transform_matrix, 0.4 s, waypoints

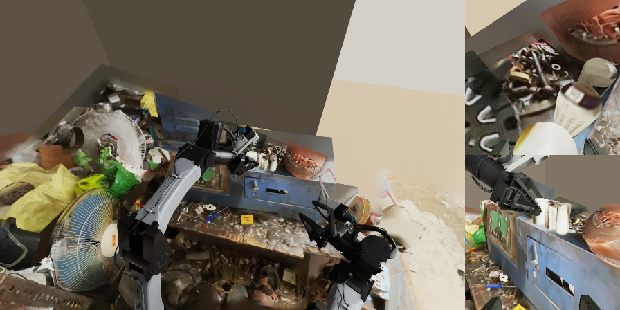R 246 -229 289, 80 60 4, 60 -80 4, 57. L 436 -78 307, 32 -80 -51, -93 -38 1, 56. Camera -102 -25 902, 68 1 -73, -2 -100 -3
right matrix: -0.055 0.596 0.801 0.246 0.007 -0.802 0.597 -0.229 0.998 0.039 0.040 0.289; gripper: 0.057
left matrix: 0.197 -0.926 0.321 0.436 -0.474 -0.377 -0.796 -0.078 0.858 0.005 -0.513 0.307; gripper: 0.056

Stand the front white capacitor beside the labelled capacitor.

right matrix: -0.054 0.596 0.801 0.246 0.006 -0.802 0.598 -0.229 0.998 0.037 0.040 0.289; gripper: 0.058
left matrix: 0.188 -0.927 0.324 0.421 -0.463 -0.375 -0.803 -0.047 0.866 0.001 -0.500 0.330; gripper: 0.063
